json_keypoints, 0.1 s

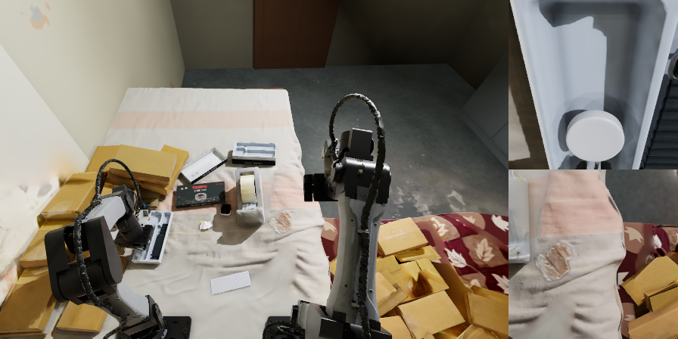R 276 -256 310, 49 -1 -87, 0 -100 2, 93. L 236 305 28, -9 1 -100, -1 -100 -1, 10. Camera -94 -64 849, 63 -1 -78, 0 -100 1
{"right": {"points": [217.2, -254.9, 414.1, 276.0, -199.9, 308.7, 276.6, -313.0, 310.7]}, "left": {"points": [247.0, 304.4, 147.9, 235.5, 290.3, 28.4, 235.8, 320.0, 28.6]}}

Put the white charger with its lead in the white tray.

{"right": {"points": [217.2, -254.8, 414.2, 276.0, -199.8, 308.7, 276.5, -313.0, 310.8]}, "left": {"points": [259.0, 305.7, 145.2, 257.9, 293.1, 25.2, 258.5, 317.8, 25.1]}}
